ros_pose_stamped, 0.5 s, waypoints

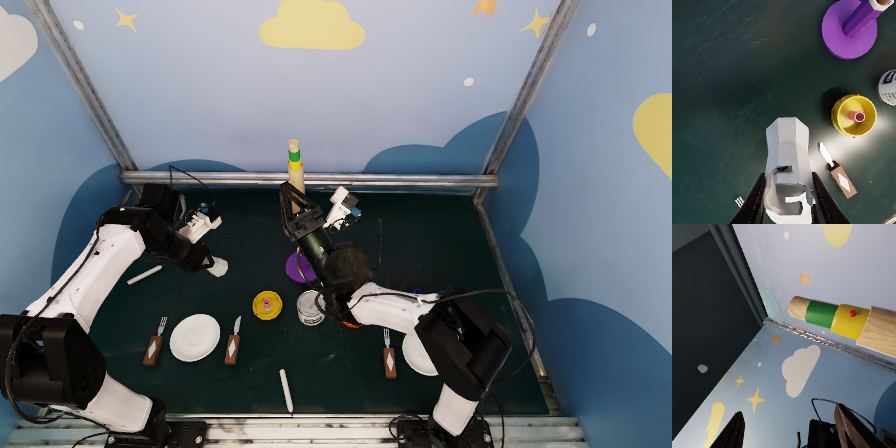R 349 28 405, 67 50 56, 55 17 -82, 65. L 342 239 181, 29 -27 -92, -54 -84 7, 33. Camera -125 -53 885, 64 -2 -77, -1 -100 2
right_pose: {position: {x: 0.3493, y: 0.0277, z: 0.4049}, orientation: {x: -0.439, y: 0.171, z: -0.469, w: 0.747}}
right_gripper: {position: 0.0650}
left_pose: {position: {x: 0.3423, y: 0.2390, z: 0.1810}, orientation: {x: 0.941, y: -0.271, z: 0.180, w: 0.091}}
left_gripper: {position: 0.0335}

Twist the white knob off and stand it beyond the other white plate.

right_pose: {position: {x: 0.3494, y: 0.0279, z: 0.4046}, orientation: {x: -0.440, y: 0.172, z: -0.468, w: 0.747}}
right_gripper: {position: 0.0659}
left_pose: {position: {x: 0.3387, y: 0.2686, z: 0.1077}, orientation: {x: 0.958, y: -0.287, z: 0.019, w: 0.004}}
left_gripper: {position: 0.0232}
